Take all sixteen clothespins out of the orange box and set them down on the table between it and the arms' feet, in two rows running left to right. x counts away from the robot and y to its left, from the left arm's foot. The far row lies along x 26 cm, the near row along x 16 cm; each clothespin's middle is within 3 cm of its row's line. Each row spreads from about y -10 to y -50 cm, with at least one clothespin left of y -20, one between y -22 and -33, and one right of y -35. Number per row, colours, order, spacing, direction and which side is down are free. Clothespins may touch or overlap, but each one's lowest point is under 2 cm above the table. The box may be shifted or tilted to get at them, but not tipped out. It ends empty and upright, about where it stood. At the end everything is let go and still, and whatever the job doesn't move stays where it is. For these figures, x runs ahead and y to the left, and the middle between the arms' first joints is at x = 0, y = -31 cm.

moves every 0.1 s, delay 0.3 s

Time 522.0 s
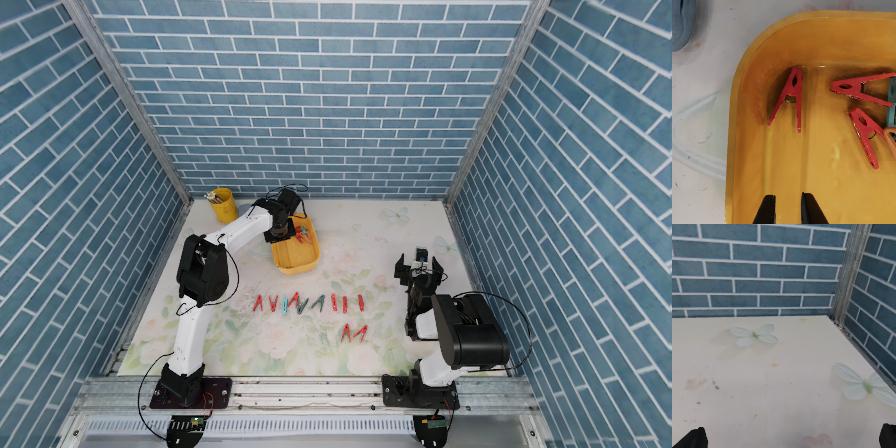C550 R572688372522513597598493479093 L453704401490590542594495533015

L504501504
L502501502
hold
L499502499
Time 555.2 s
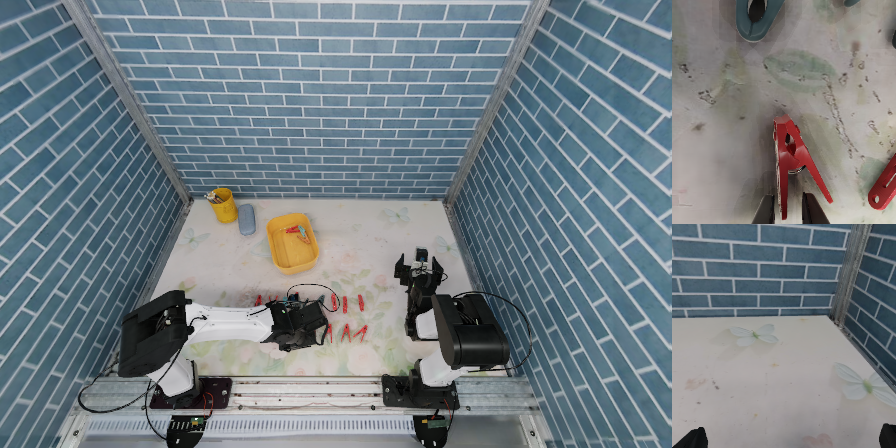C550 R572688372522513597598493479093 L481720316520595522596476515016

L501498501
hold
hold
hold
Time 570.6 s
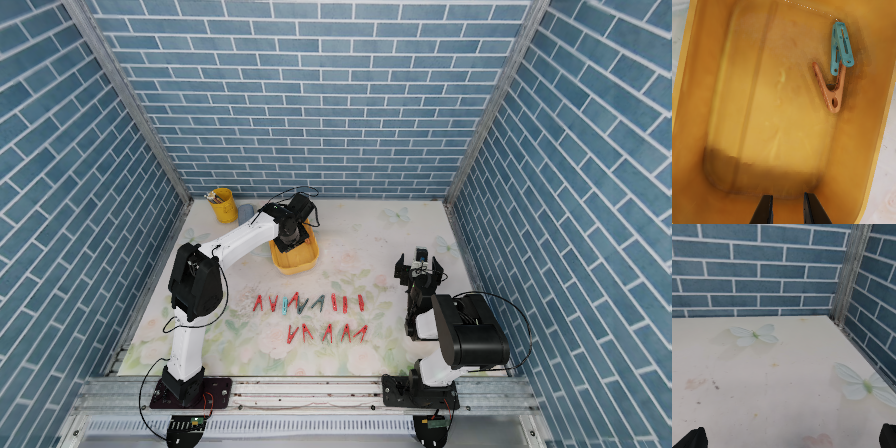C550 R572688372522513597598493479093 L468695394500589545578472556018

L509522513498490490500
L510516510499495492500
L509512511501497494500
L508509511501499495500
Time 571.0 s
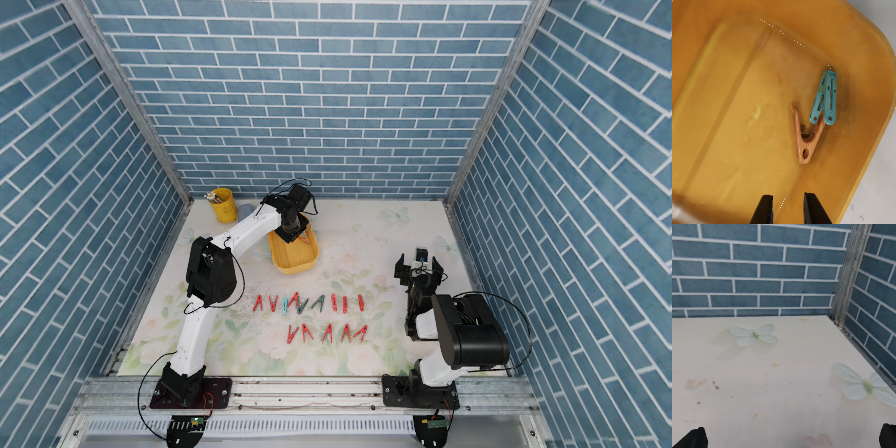C550 R572688372522513597598493479093 L468700402501590544562465570018

L507509510501500496500
L507509509501500496500
L507509510501500496500
L506508508501500497500
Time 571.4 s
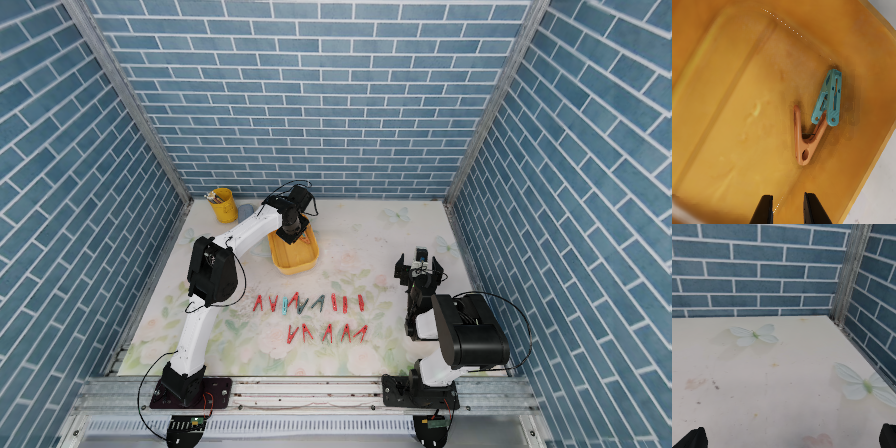C550 R572688372522513597598493479093 L469701402501590544559464572018

L503505506
L501501504
L500497502
L500498501
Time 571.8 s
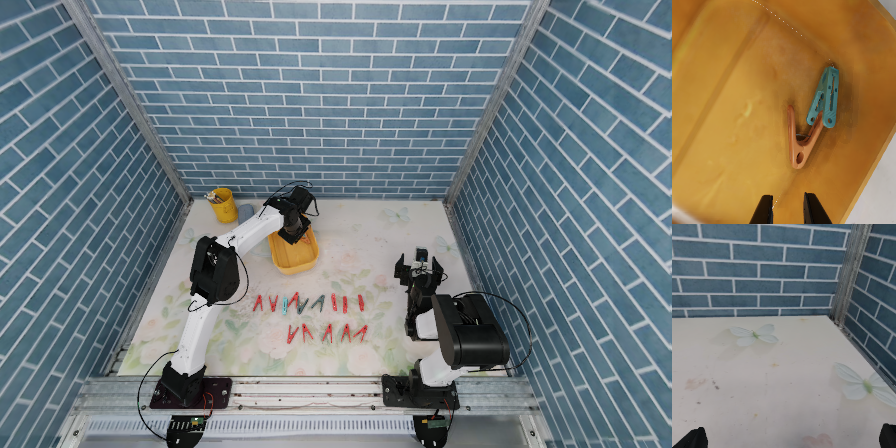C550 R572688372522513597598493479093 L471704404504590544558462572018

hold
hold
hold
L500505509501500499500
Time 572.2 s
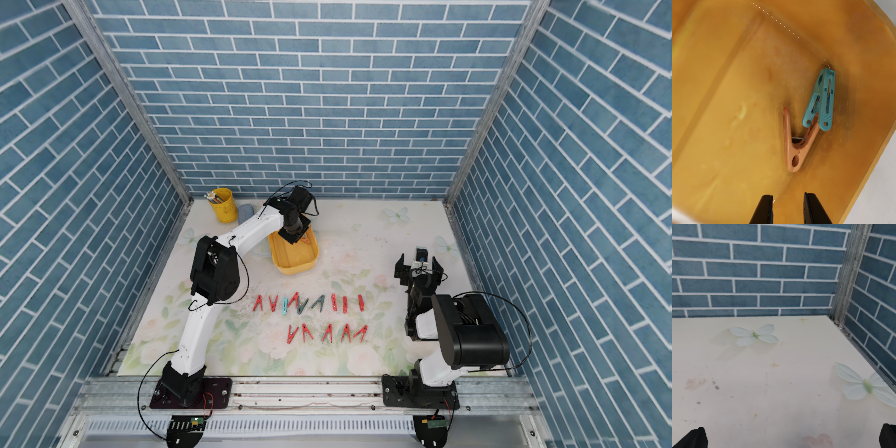C550 R572688372522513597598493479093 L471703405505589545558461572018

L501512519502500498500
L501519526504500498500
L500526527503500499500
L500523519502501499500
L502515515503502499500
L503507509503502499500
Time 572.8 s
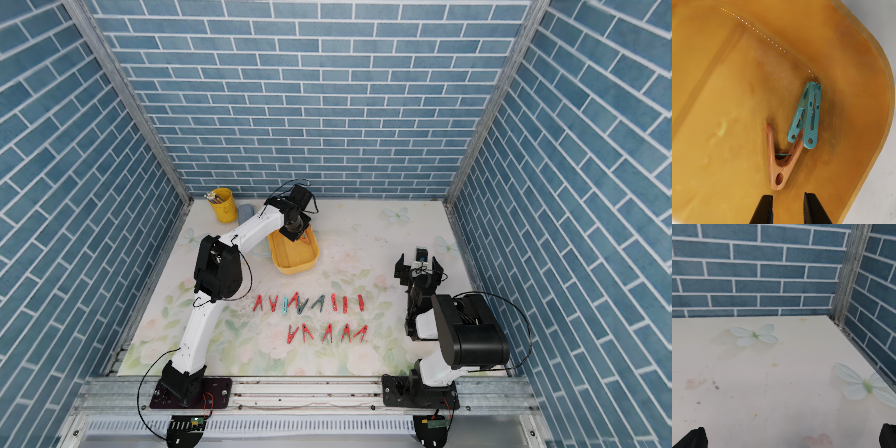C550 R572688372522513597598493479093 L471708411506588547556458572018

L503504506
L502506503
L500507500
L500508499
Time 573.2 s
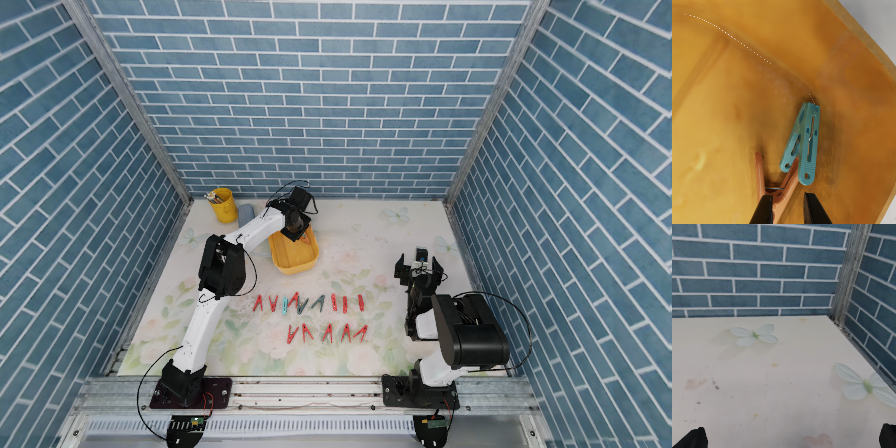C550 R572688372522513597598493479093 L471710415507586550555455571018

L499508499
L499508498498502502500
L499508498
L499507498
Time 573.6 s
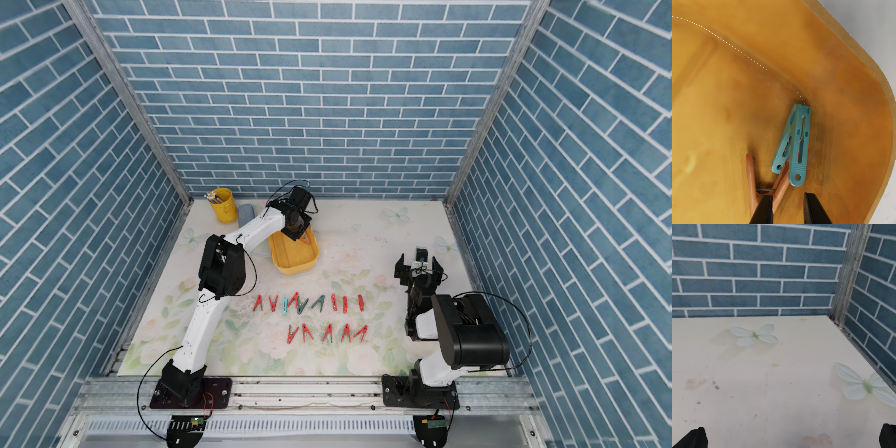C550 R572688372522513597598493479093 L471710416508586551555454570018

L499503499
hold
L500498499
L500498499
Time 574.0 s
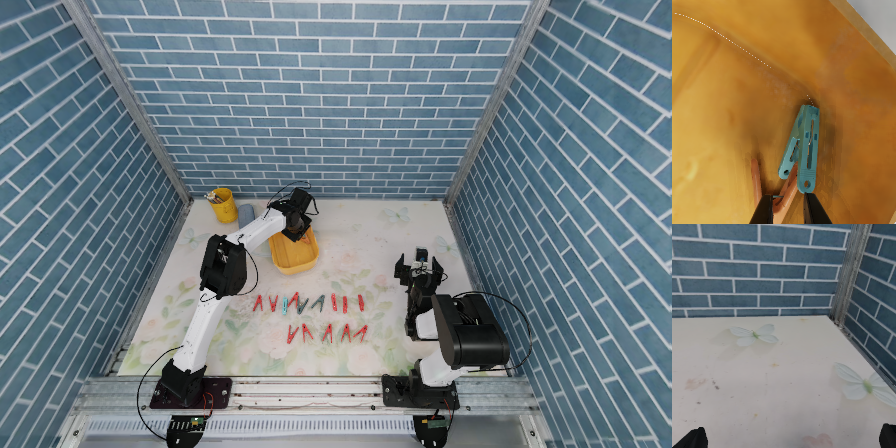C550 R572688372522513597598493479093 L471713415507587549556456570018

L500498500
L500497500
L500497501
hold
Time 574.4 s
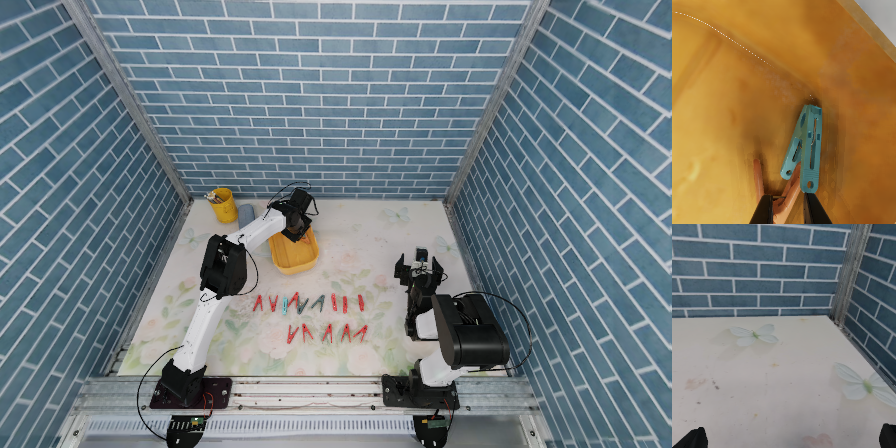C550 R572688372522513597598493479093 L471713415507587549557457570018

hold
hold
hold
hold
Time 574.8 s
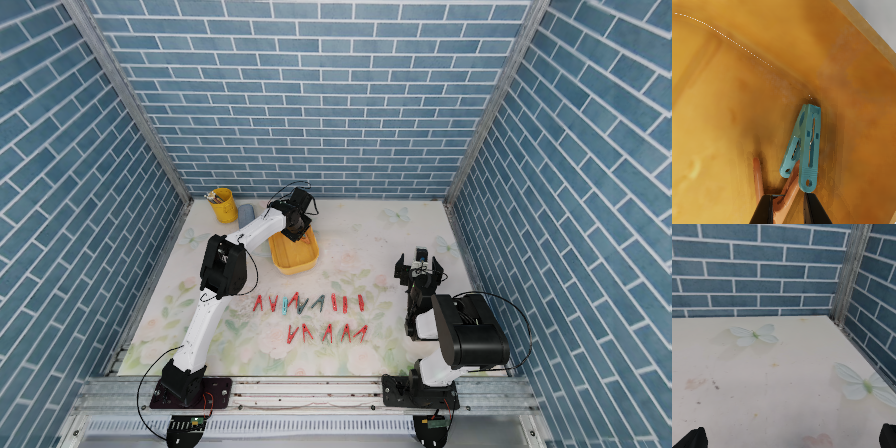C550 R572688372522513597598493479093 L471713415507587549557456570018

L500503500
L500506499
L500507499499500500500
L499510498
L499513498498500501500
L499514498
L499517497497500501500
L499516497497500501500
L499514498
L499513497498500501500
L499513497
L499513497498500501500
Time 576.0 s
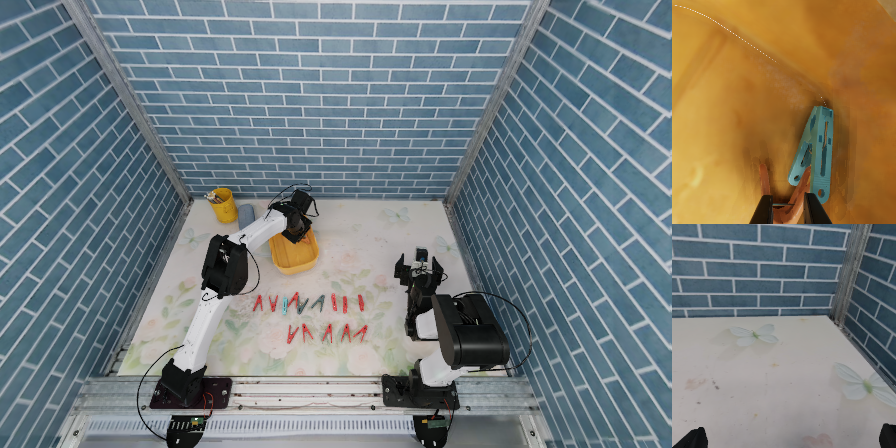C550 R572688372522513597598493479093 L471716415506588547557458571018

L499516497497500501500
L499518496497500502500
L499519496497500502500
L498522495496500502500
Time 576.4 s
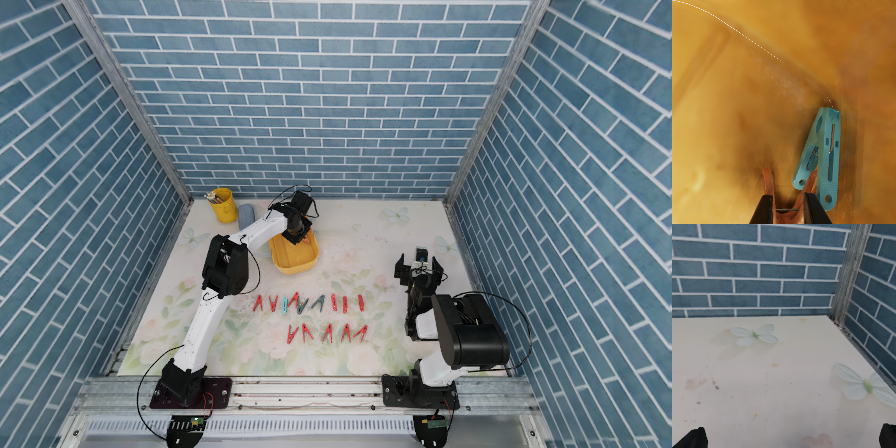C550 R572688372522513597598493479093 L471717414506588547557459571018

L498524495495500502500
L500500500500500500500
L500500500
hold
hold
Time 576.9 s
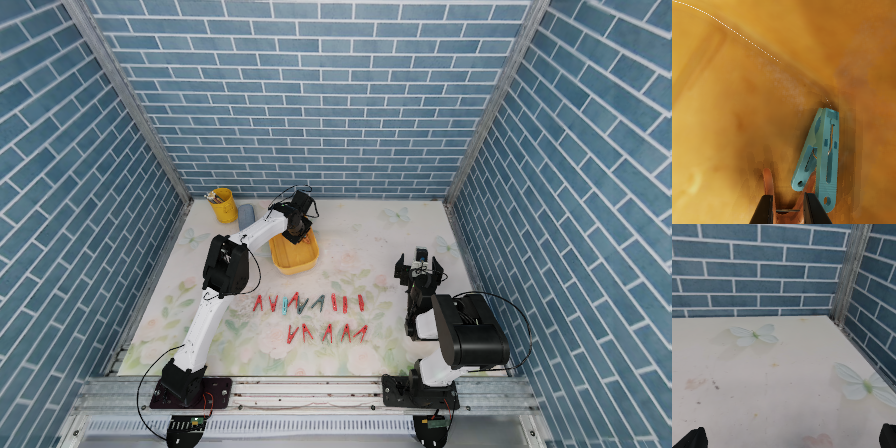C550 R572688372522513597598493479093 L471717415506588547557458571018

L500501498500500500482
L499501499500500500482
L499501499500500500495
L499501499
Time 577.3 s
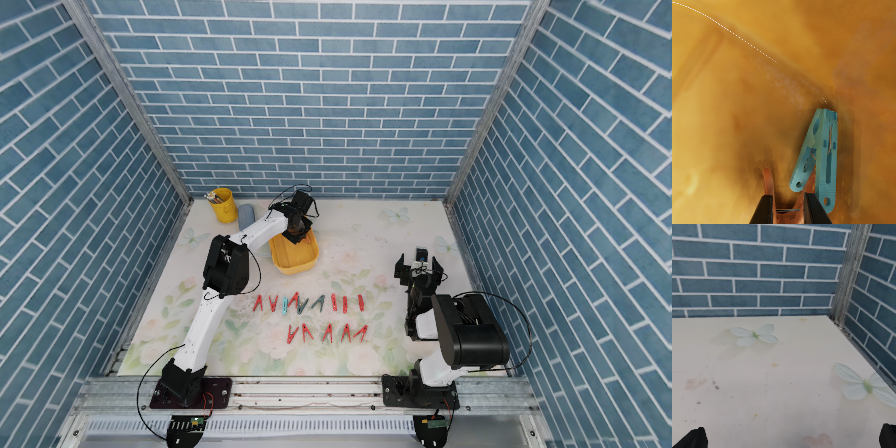C550 R572688372522513597598493479093 L471717415506588547557458571005

hold
hold
L501498501
L501496501
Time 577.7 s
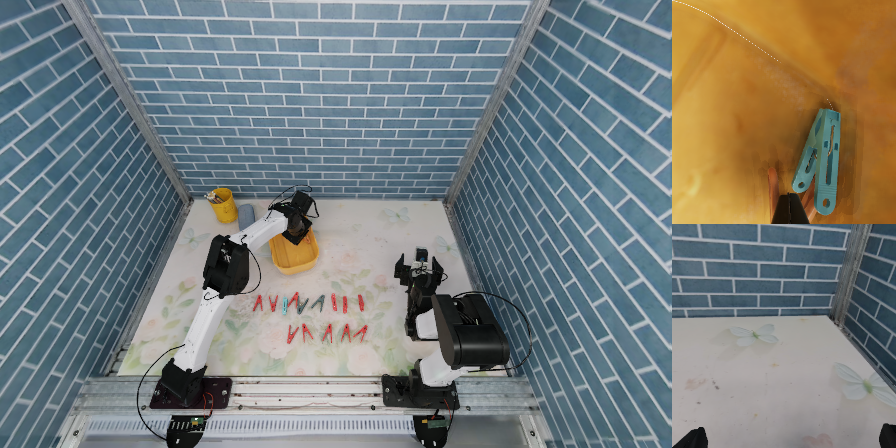C550 R572688372522513597598493479093 L471718415506588546557459571000

L501496501
L501496501
L501494501
L501494501
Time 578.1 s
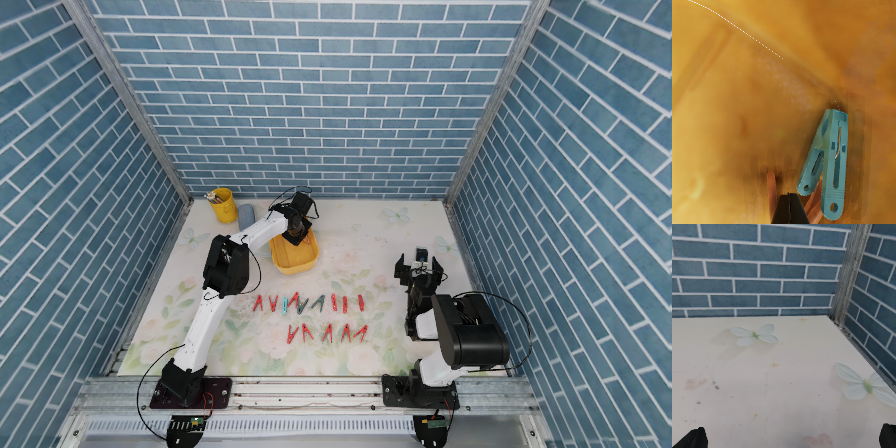C550 R572688372522513597598493479093 L471719414506589546557459571000

L501494501
L501494501
L501494501
L501495501
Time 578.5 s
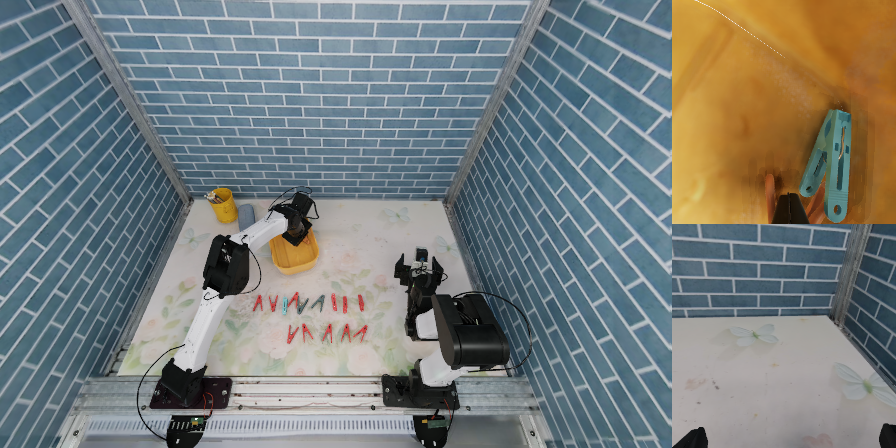C550 R572688372522513597598493479093 L471719414506589546557459571000

L501495501
L501495501
L501496501
L500497501
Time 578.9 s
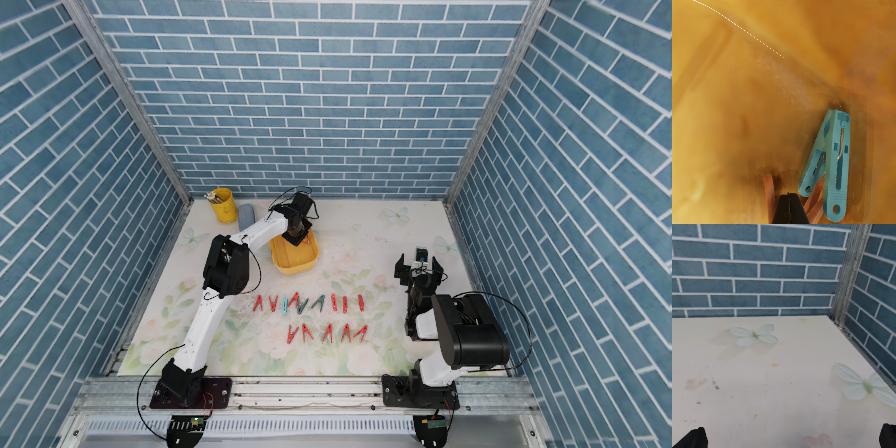C550 R572688372522513597598493479093 L471718414506588546557459571000

L500499500
hold
L500495500
L500491500
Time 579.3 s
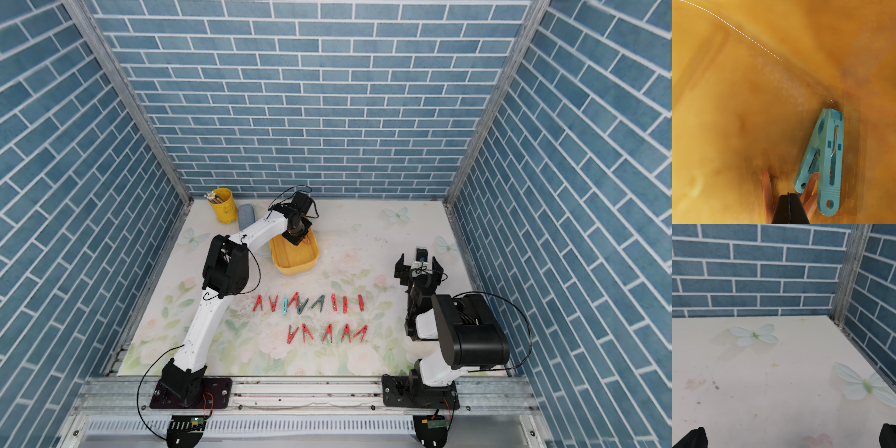C550 R572688372522513597598493479093 L471717415506588547557458571000

L499488500501500503522
L499485499501501505522
L496490498502500507515
L492496498502500509500
L493503497502500509500
L494508496501500508500
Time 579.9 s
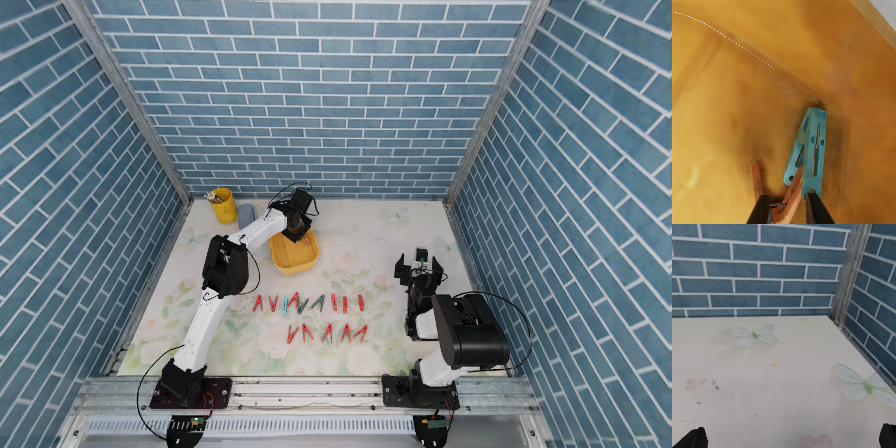C550 R572688372522513597598493479093 L471713416505587549557457570021

L496511496500500506500
L497511497500500505500
L498508499501500504500
L498508499501500504500
